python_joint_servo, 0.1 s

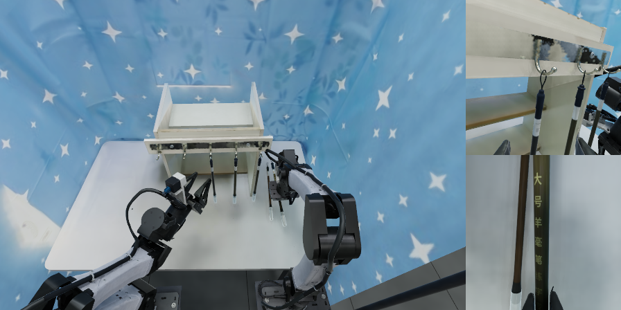R joints -1 94 59 -40 0 -2, 337 -235 59, 26 0 -96, 1 -100 0, 10. L joints -30 62 14 59 5 -8, 289 45 263, 80 -56 20, -59 -80 13, 49. Camera -120 -27 849, 65 -4 -76, -5 -100 1
right.servo_j([-0.019, 1.642, 1.032, -0.701, 0.002, -0.026])
right.gripper.move(0.010)
left.servo_j([-0.532, 1.076, 0.247, 1.029, 0.082, -0.148])
left.gripper.move(0.049)

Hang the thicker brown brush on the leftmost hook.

right.servo_j([-0.070, 1.351, 0.947, -0.770, -0.109, -0.004])
right.gripper.move(0.000)
left.servo_j([-0.368, 1.079, 0.273, 1.056, 0.546, -0.474])
left.gripper.move(0.059)
